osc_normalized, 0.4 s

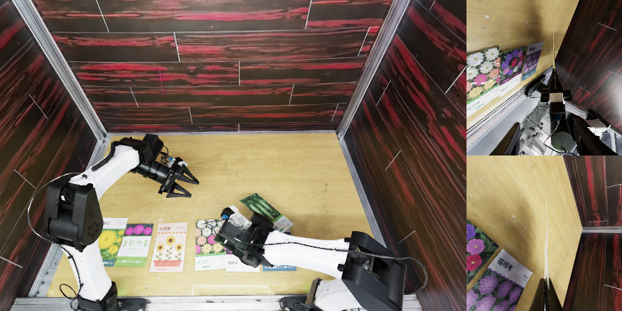R 243 -147 127, 81 -25 -54, 40 -44 80, 3. L 317 73 193, -22 -86 -47, 31 -52 80, 57. Camera -115 -64 883, 63 0 -77, -1 -100 -1

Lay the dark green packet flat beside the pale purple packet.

[-0.042, -0.244, -0.052, -0.104, 0.046, -0.252, 1.00, 0.067, 0.221, -0.007, 0.161, -0.234, 0.034, -0.35]
